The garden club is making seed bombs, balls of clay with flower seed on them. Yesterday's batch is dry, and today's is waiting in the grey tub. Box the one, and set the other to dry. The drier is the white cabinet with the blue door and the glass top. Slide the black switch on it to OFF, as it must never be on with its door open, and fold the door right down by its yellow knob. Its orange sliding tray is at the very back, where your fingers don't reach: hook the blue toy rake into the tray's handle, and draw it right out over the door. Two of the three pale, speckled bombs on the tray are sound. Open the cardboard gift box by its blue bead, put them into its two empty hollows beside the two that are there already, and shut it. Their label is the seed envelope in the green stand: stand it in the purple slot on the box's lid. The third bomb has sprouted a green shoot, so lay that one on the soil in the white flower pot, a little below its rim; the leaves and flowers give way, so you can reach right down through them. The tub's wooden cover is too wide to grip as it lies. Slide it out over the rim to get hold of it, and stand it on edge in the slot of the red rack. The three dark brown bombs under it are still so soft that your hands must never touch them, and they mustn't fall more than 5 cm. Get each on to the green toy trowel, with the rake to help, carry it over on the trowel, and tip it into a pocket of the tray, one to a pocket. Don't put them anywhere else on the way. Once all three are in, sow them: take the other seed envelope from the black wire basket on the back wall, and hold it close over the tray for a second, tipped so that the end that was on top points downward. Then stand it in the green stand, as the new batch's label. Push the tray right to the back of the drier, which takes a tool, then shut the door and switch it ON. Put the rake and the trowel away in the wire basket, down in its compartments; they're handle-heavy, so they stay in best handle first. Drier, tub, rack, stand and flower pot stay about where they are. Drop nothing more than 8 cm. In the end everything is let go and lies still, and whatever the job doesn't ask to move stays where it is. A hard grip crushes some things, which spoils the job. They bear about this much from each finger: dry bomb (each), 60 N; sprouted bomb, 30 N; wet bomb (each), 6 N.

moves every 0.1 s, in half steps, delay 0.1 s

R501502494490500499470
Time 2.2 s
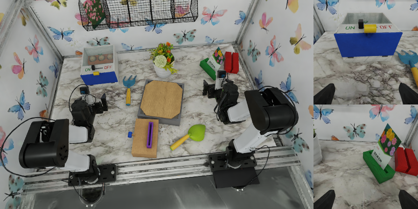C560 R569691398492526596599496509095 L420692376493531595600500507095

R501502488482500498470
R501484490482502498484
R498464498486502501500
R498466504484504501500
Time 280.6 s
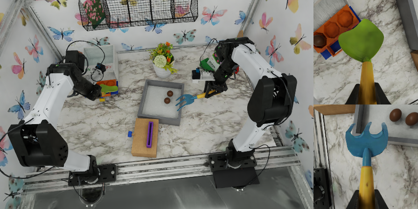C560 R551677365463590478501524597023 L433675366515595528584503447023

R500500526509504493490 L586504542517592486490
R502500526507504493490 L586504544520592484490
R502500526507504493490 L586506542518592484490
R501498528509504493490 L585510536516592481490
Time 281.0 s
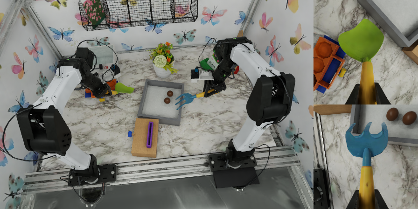C560 R551678367464591479503524597023 L444678371530593521556501417023

R500498526509504493490 L585512532514592481490
R500498526509504493490 L582516526510592481490
R500498526509504493490 L582518522508592481490
R500500526509504493490 L579520534506582480490
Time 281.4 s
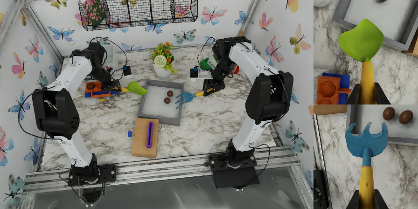C560 R551679369465591480504523597023 L455682379541591509517503401023

R500498526509504493490 L578522541506572482490
R500496522509504493490 L556514523503550484490
R502496520507502495490 L536504497499530486490
R502494516507502495490 L518494478495516487490
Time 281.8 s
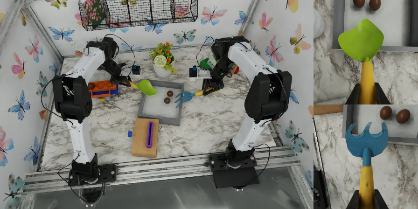C560 R550679370466592481506523597023 L464686388545589500486507401023

R502494516507502495490 L516488481495510487490
R503494514507502495490 L515488485497508488490
R503492514506502497490 L515490489497506488490
R503492514506502497490 L513492487497506490490
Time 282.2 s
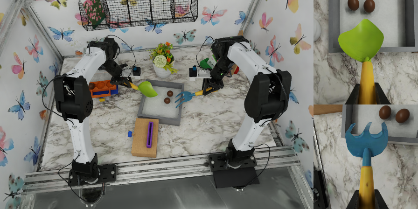C560 R550680371466592481506523597023 L465686387545589497482506402023

R503492514506502497490 L513492489497506490490
R503492514506502497490 L513492489497506490490
R503494512506502497490 L513492489497506490490
R503494510506500497490 L513492489497504490490
R501498506 L513494489497504490490
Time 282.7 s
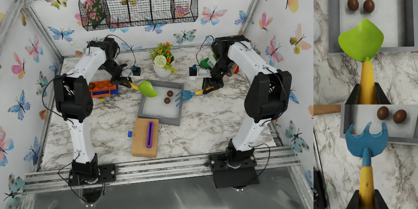C560 R550679372466592482507521597023 L465686387545589497482506402023

R501498506 L513494489497504490490
R501498506 L513494489497504490490
R501498506 L513494489497504490490
R499498506 L513494489497504490490
R499498506 L513494489497504490490
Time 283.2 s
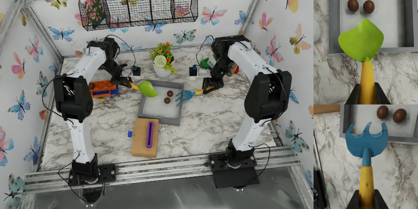C560 R551679372467593482507521598023 L465686387546589497481506402023

R500498504 L509496491497504492490
R500498504 L505498492
R500498504 L503500492
R500498504 L501500494
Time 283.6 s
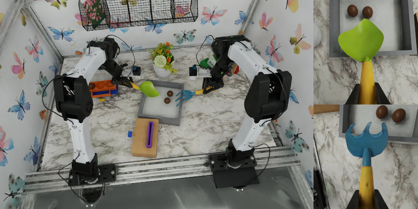C560 R551679372467593483507521598023 L466685386549587496480507402023

R500498504 L500502496
R500498504 L500502496
L500502496
L500502496
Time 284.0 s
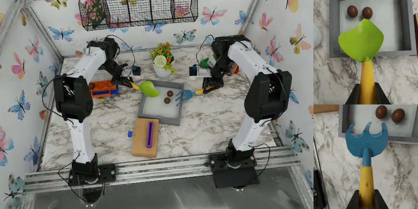C560 R551679372467593483507520598023 L467685386549587496480507402023

L500502496
L500502496
L498502496
R495520510504502500490 L508516503505496511490
R490536519506504501490 L515528509510492519490
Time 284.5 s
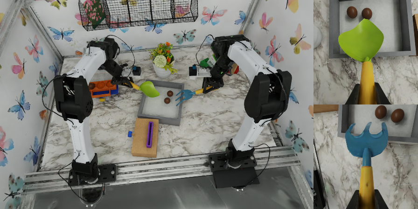C560 R551679373467593484507519598023 L467685386550587495480506402023

R490538517506504501490 L513526513510492519490
R493544507 L519518512514494517490
R494544501498502500490 L515510513515494515490
R496542496 L509510509513494515490
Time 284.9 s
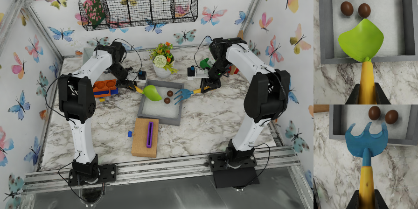C560 R549683375467594488508516598023 L471691385544590495479505402023

R496538496 L505504509513494511490
R497534494 L505502509513496509490
R497532494 L503500508511496507490
R497526494 L501492512512496505490
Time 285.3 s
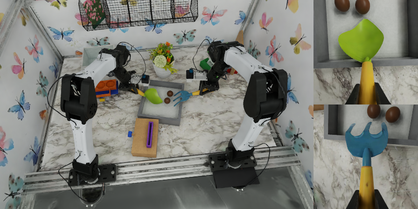C560 R549687375467594488508516598023 L472695384540591495479504402023

R497526490494500499490 L499490510512496505490
R499526488492500499490 L497496506510496505490
R499530484490500499490 L498500500507496507490
R499528484490500499490 L498500500505496507490
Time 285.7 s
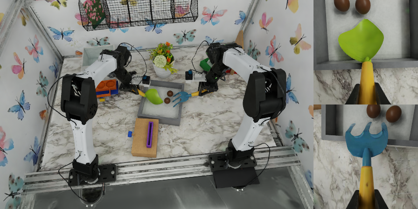C560 R548689376467594487508516598023 L473696384541591496479505402023

R499522484492500499490 L498498502505496507490
R499516486494500499490 L498498504505498507490
R501514488 L496498504505498507490
R501514488 L496498504505498507490
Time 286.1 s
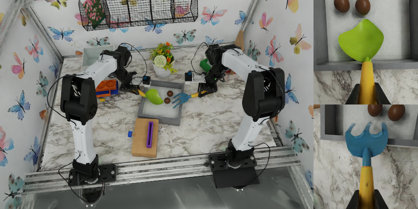C560 R548691375467594486508517598023 L473696384541591496479505402023

R501514488 L496498504505498507490
R501514488494500499490 L496498504505498507490
R501512486494500499490 L496498504505496507490
R503512486494500499490 L494498503505496507490
R503512486494500499490 L494498503505498507490
R503514486494500499490 L491498505503498506490
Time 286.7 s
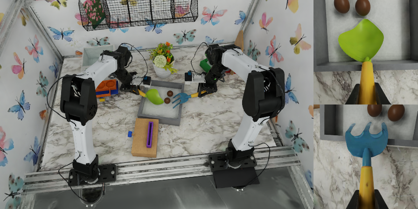C560 R548691375467594486508517598023 L474696383541591497479506402023

R503512486494500499490 L491500505503498506490
R503512486494500499490 L491500505503498506490
R503512488494500499490 L491500505503498506490
R501512488494500499490 L491498505503498506490
R501512488494500499490 L491500505503498506490
R503512486494500499490 L493498505503498506490
R503512488494500499490 L494498503503498506490
R503512488494500499490 L494498503504498504490
R503512488494500499490 L494498503504498504490
R501512486494500499490 L494500503504498504490
R501512486494500499490 L492500503503498506490
R501512488 L491500505503498506490
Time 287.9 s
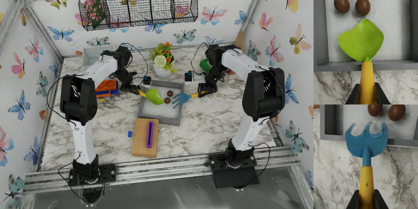C560 R548691375467593486508518598023 L474696383540591497479506402023

R501508492 L491500505503498506490
R501508492 L494500503504498504490
R501508492 L494500503
R493508493 L500500504502498502490
R482506496494504499490 L506502505502498498490
R474504498494504499490 L510504503
R472502501 L512506501
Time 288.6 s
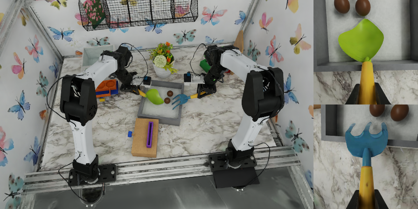C560 R546692374468593484508519598023 L474696383540591498479507402023

R471496507 L510504501
R471494511 L504504500
R469494511
R469494509
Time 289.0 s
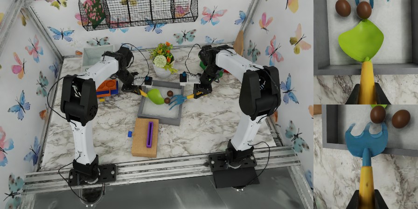C560 R542692374469593483509520597023 L476696383542591498479507402023

R469494507
R469492507
R471490509
R473490508
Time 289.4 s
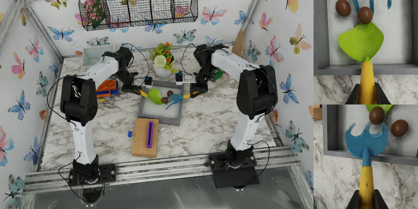C560 R538691375469594483509520597023 L476696383542591498480508402023

R477490506
R480492504
R479492506500500502490
R479492506
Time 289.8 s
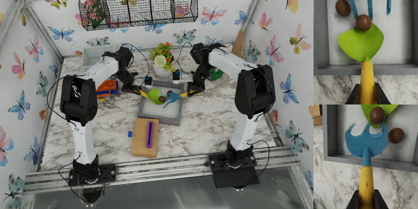C560 R535690376469594484509519598023 L476696383542591498480507402023

R484492502500498502490
R490494501
R496496500
R496496500
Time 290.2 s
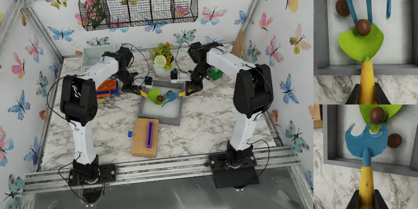C560 R533690377469594485508519598023 L476696383542591498480507402023

R496496500
R496496500
R496496500
R496496500
R496496498
R498498498
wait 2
R498494498 L500498500497502494490
R498488498 L500496500495504486490
R500484498 L498496502494504481490
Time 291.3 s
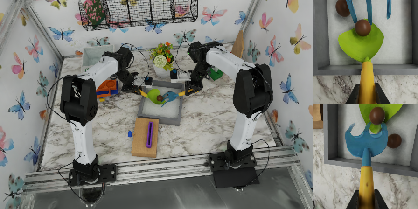C560 R532689377469594484508519598023 L476696383542591498480508402023

R500480498 L498496502492504479490
R500480496 L500496500490504475490
R502480496 L506496499489506471490
R502480496 L510494497489506467490
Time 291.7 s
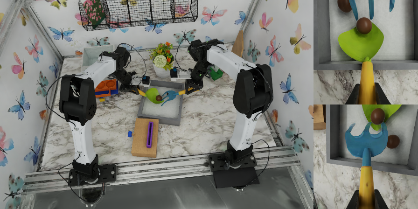C560 R532687377469594485508519598023 L473697385543590499480508402023

R503480494 L510494497489506467490
R503478494 L508494499489504469490
R504478496 L506496501489504471490
R515462487496498502490 L507484495487504471490
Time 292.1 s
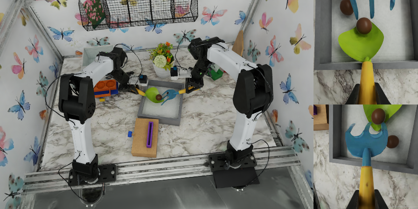C560 R532684377469594484508519598023 L472697385550586497480508402023

R528450479494496501490 L509472489485504470490
R542448476495494506490 L509460493487502471490
R554450479499492508490 L510450497489500471490
R566460480503492512490 L506440503493492469490
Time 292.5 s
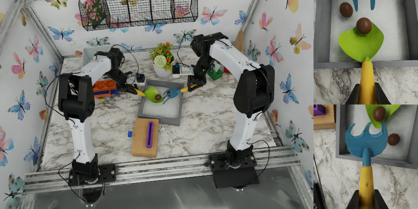C560 R536680376469593482508522597023 L471696384554584493481504402023

R572466481507492515490 L498434504495484469490
R574476479507496515490 L480432496495470471490
R577486473503500512490 L467426487498456474490
R551492475499500508490 L464422479502450478490
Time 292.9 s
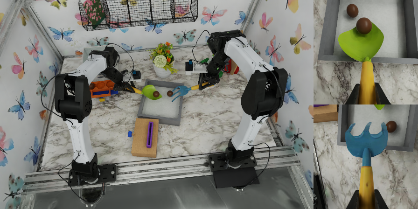C560 R548676376464592484508520598023 L467693384558581496490502400023

R524492480499496506490 L466422481504448480490
R506492482502494504490 L471430483506448482490
R498492482502494504490 L469442483503448484490
R498492482 L469448483501446488490
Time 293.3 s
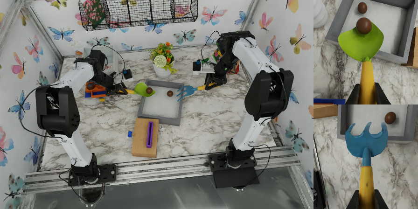C560 R553676375463591485509520598023 L459686377558581511517501401023

R498492482 L469448487503446488490
R498492482 L471448487505446490490
R498492482 L469452485505448490490
R499492484 L469454487505448490490
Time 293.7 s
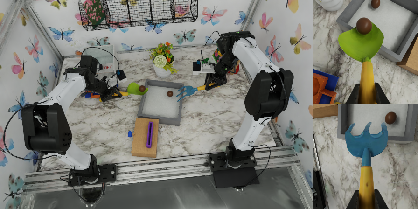C560 R553676375463591484509520598023 L453682371552582525543501410023

R499492488 L469458487505448490490
R499494490 L469462487505448492490
R499494490 L471464489507446493490
R499494490 L469466491507446493490
